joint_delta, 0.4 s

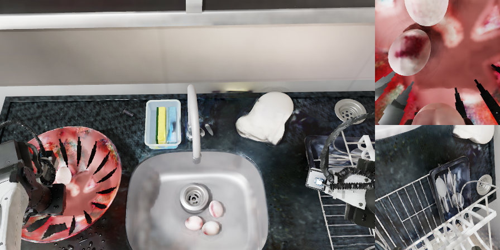R joints -14 77 98 -83 -5 -87, 276 -283 312, 47 -3 -88, 85 -26 46, 56. L joints 21 101 73 -56 3 19, 322 345 86, 12 -1 -99, 4 -100 1, 39. Camera 77 19 912, 49 0 -87, -2 -100 -1

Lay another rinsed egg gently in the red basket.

R500500500500500500501 L503537448591501507495
